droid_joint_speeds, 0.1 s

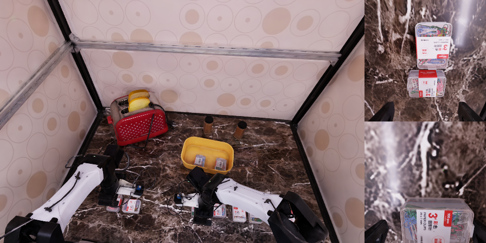R joints 49 104 64 -44 -8 -41, 205 -36 25, -3 17 -98, 100 -1 -3, 94. L joints -5 78 54 -67 -1 86, 207 290 92, -3 1 -100, -100 0 3, 74. Camera -44 24 859, 65 4 -76, 8 -100 2

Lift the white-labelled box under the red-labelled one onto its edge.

[-0.06, -0.12, 0.32, -0.31, 0.13, 0.59, 0.00, 0.00, 0.00, 0.00, 0.00, 0.00, 0.00, 0.21]
